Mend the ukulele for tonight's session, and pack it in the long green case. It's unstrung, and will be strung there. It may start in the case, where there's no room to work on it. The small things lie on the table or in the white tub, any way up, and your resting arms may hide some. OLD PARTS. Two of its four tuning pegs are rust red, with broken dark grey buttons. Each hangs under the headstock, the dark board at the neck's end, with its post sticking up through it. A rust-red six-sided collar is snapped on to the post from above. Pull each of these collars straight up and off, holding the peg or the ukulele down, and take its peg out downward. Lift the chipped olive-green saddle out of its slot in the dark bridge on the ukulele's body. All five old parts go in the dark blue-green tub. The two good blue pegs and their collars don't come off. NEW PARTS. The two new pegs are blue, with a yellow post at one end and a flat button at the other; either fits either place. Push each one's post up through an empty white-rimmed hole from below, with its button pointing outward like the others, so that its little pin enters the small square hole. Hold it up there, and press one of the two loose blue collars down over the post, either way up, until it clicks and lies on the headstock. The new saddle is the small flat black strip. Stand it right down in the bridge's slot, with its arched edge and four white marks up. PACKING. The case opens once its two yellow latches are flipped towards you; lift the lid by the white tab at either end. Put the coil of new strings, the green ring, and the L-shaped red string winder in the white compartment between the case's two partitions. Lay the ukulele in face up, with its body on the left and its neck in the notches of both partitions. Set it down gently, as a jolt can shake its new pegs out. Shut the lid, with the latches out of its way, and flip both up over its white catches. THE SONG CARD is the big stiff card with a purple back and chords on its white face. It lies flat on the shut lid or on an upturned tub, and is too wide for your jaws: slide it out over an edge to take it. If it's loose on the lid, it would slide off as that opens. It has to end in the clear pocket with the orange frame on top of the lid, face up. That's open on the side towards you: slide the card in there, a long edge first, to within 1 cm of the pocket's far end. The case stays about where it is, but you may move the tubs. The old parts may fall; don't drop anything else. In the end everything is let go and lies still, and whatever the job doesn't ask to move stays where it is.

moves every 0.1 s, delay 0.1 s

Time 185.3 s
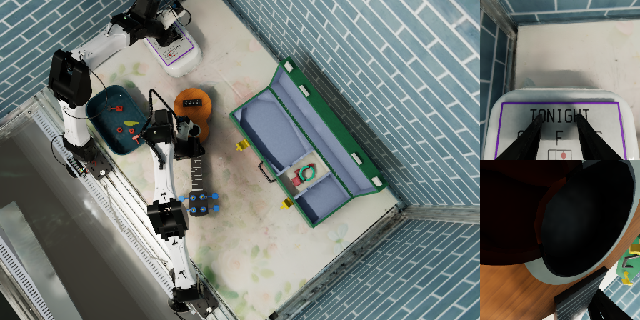C583 R465812294550587498586451512047 L442797402546582534559500419049

R501479502504500499490 L500505499
R502481505505501499490 L500505499
R502476505507501499490 L498505498
R502473505508501499490 L497505497
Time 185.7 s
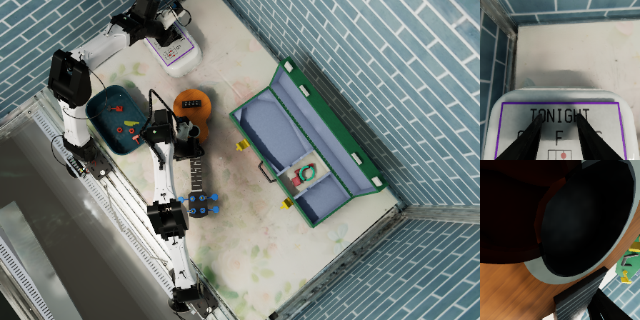C583 R465811293549587496587452513047 L442797402547582534559500419049

R502471506510501498490 L496505496
R502468506510501498490 L495505496
R503467508511501498490 L495505496
R503470510512501498490 L493505496
